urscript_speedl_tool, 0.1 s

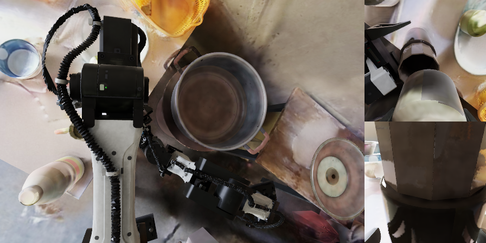R -28 670 68, -56 0 83, 83 -1 56, 93. L -18 505 79, 1 99 13, -20 -13 97, 60. Camera 714, 24 97 3, 97 -24 0

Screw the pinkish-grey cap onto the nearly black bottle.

speedl(in_tool([-0.022, 0.007, 0.002, 0.02, -0.06, -0.04]), a=5) # right
rq_move(1) # right
speedl(in_tool([0.007, 0.000, 0.000, 0.04, -0.03, -0.02]), a=5) # left
rq_move(203) # left
